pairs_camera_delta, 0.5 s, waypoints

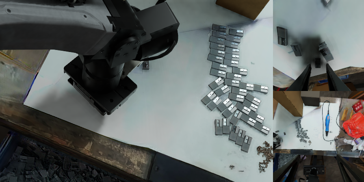R 355 23 472, 1 -6 100, 94 33 1, 93. L -68 15 730, -16 40 90, 72 67 -17, 39. Camera 699, 15 -38 -91

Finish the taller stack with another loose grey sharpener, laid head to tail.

R: position x=+0 y=+0 z=+0 | L: position x=-1 y=-1 z=+3 rotation rx=+1.1 ry=+0.3 rz=+0.2 grip=+1
